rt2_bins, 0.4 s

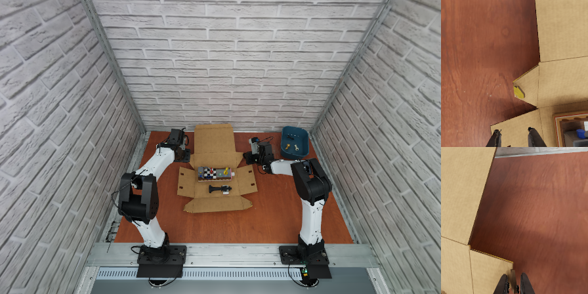R 505 -91 58, 66 50 -56, 36 -87 -34, 13. L 434 252 130, 49 -2 -87, -5 -100 0, 22. Camera -124 64 901, 63 -1 -78, 0 -100 1

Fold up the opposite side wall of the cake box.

0 128 128 128 128 128 128 255 128 128 128 128 128 128 195
